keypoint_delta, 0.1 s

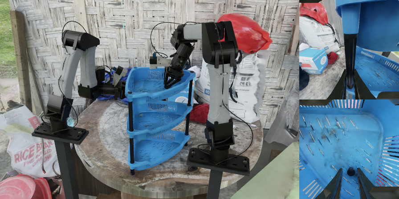R 74 530 1104, -42 91 -2, -1 2 100, 36. L -65 603 1185, 100 6 -3, -3 -1 -100, 17. Camera 879, 0 48 88, 100 0 0

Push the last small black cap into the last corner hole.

R499498500500500498500499507 L498502498501502519499502485
